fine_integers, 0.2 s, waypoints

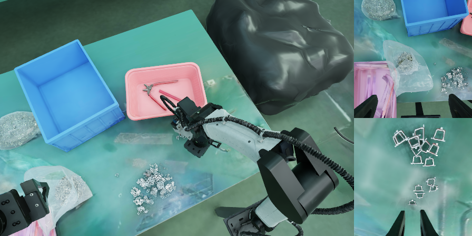R 282 -155 22, -5 1 -100, 48 -88 -4, 20. L 277 269 314, 47 -2 -88, -1 -100 2, 94. Camera 140 -11 749, 35 -15 -92, -41 -91 0
28175,-15525,2226,-30201,-7700,759,2025,27739,26943,31421,30293,-163,7544,9400

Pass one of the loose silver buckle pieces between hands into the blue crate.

28362,-15371,2799,-30368,-7854,195,2010,27728,26927,31435,30285,-170,7547,9400
